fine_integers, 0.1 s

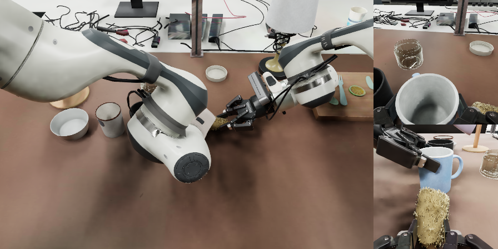R 561 -83 25, -16 88 -45, 98 17 -1, 39. L 548 58 76, 86 16 -48, 18 -98 -1, 81. Camera -10 -3 676, 65 4 -76, 4 -100 -1
56122,-8254,2502,-13869,-16431,-8449,3944,54830,5812,7648,-26173,-2259,-15403,8144

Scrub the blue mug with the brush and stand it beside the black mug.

56196,-8069,1856,-13850,-16428,-8517,44,54882,5717,7454,-26193,-2213,-15453,4169
